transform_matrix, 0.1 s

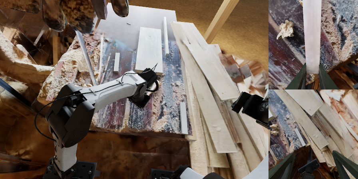R 219 -405 308, 41 -22 -88, -48 -87 -1, 92. L 331 -41 86, 19 -14 -97, -52 -85 2, 29. Camera -2 -1 700, 56 -1 -83, 9 -99 7
right matrix: 0.772 -0.484 0.412 0.219 -0.432 -0.875 -0.220 -0.405 0.467 -0.008 -0.884 0.308; gripper: 0.092
left matrix: 0.830 -0.522 0.195 0.331 -0.503 -0.853 -0.142 -0.041 0.240 0.020 -0.970 0.086; gripper: 0.029

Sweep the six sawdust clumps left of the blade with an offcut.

right matrix: 0.772 -0.484 0.412 0.219 -0.431 -0.875 -0.220 -0.404 0.467 -0.008 -0.884 0.308
left matrix: 0.860 -0.460 0.219 0.364 -0.452 -0.888 -0.087 -0.102 0.235 -0.024 -0.972 0.081; gripper: 0.000
